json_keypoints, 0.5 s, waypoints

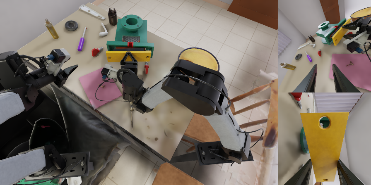R 405 39 107, 100 -2 2, -3 -2 100, 60. L 345 257 162, 74 -60 -31, -67 -62 -40, 39. Camera -26 46 605, 46 -7 -89, -8 -100 4
{"right": {"points": [285.1, 40.6, 103.7, 406.0, 39.3, 66.7, 404.0, 37.9, 146.7]}, "left": {"points": [256.6, 328.9, 198.8, 325.5, 238.9, 149.7, 365.3, 275.8, 173.4]}}

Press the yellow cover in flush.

{"right": {"points": [289.8, 41.1, 95.4, 410.2, 38.9, 78.3, 409.3, 39.2, 117.7]}, "left": {"points": [256.6, 328.9, 198.6, 325.3, 238.7, 149.3, 365.5, 276.0, 173.3]}}
